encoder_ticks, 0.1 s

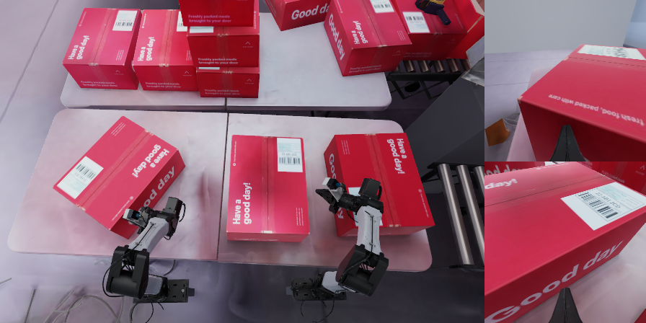R joints -26 91 64 -48 -61 -73, 343 -309 189, 49 74 -47, 83 -56 -1, 0. L joints -12 89 42 -46 -83 -93, 252 430 166, 19 97 -11, 98 -19 0, 0. Camera -17 0 1248, 42 -1 -91, -1 -100 1
1755,3080,2772,1501,1355,1219,0,1917,3058,2528,1525,1100,990,0

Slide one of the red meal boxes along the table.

1755,3080,2772,1501,1355,1219,0,1958,3072,2559,1561,1074,1007,0
